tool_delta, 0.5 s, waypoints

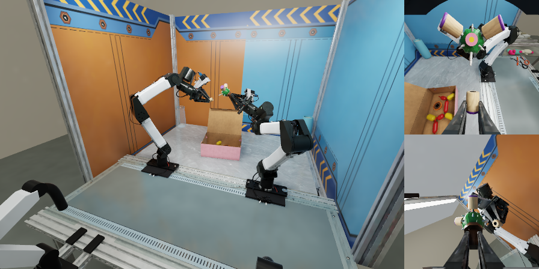R 156 196 962, -80 -52 28, -24 72 65, 14. L 34 226 1002, 85 40 -34, -36 -3 -93, 18. Camera 634, 0 39 92, 100 0 0

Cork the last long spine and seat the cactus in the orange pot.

R503508500498502502486 L503495501502501502482
